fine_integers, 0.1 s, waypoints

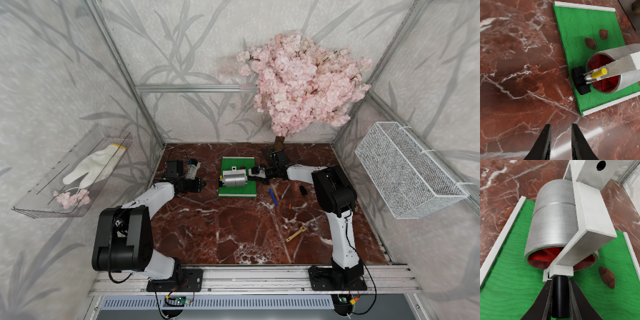R 440 2 56, 11 86 -50, 94 7 33, 16. L 377 245 98, 51 -40 -76, -26 -92 31, 23. Camera -54 58 797, 64 0 -77, -1 -100 0
43965,199,5595,-14292,-18630,-11758,1562,37741,24460,9786,26312,-2263,8113,2321

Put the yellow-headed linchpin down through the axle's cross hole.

44014,131,5596,-14310,-18644,-11823,0,38846,23076,11986,25264,-10071,13638,2400
